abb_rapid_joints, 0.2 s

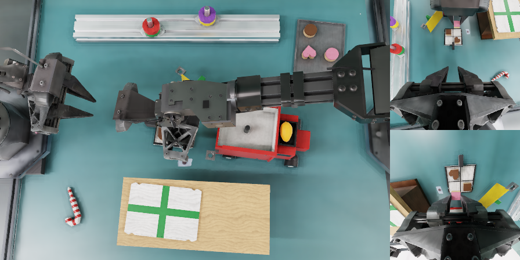R joints 0 37 -20 1 75 8, 2 43 57, 0 -3 -100, 99 -15 1, 25. L joints 36 -39 73 -54 34 84, 44 243 101, -8 -66 -75, -99 12 0, 26. Camera -167 -9 796, 23 4 -97, 1 -100 -4
T_ROB_R: MoveAbsJ [-0.1,37.3,-20.3,0.8,74.8,7.9], vmax, fine, tool0;
T_ROB_R: g_MoveTo 25.1;
T_ROB_L: MoveAbsJ [36.1,-39.0,73.4,-54.2,34.5,83.6], vmax, fine, tool0;
T_ROB_L: g_MoveTo 25.6;

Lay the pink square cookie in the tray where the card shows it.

T_ROB_R: MoveAbsJ [-0.1,37.8,-20.3,1.2,72.9,6.6], vmax, fine, tool0;
T_ROB_R: g_MoveTo 12.3;
T_ROB_L: g_MoveTo 26.3;
